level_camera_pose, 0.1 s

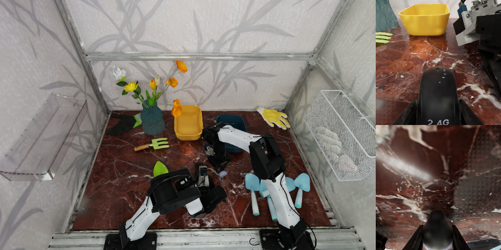R 173 876 475, 13 96 -24, 86 1 51, 35. L 75 877 443, -6 31 95, 100 0 6, 51. Camera 900, 1 75 66, 100 -1 0
R543719369513596476586501551035 L519719361494531595600500506051

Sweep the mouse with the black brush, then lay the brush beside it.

R544720368515596474585501552000 L519719361494531595600500506010
